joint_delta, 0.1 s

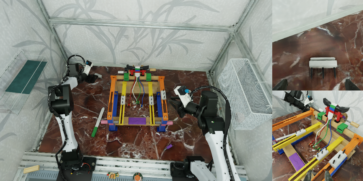R joints 3 52 55 -34 -43 -23, 264 -175 296, 59 72 -37, 78 -63 0, 17. L joints 12 130 94 -4 27 24, 596 343 63, 74 -32 -60, -41 -91 -2, 79. Camera -155 -23 967, 57 3 -82, 6 -100 0

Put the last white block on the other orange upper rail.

R500500500500500500499 L482523566378460505501
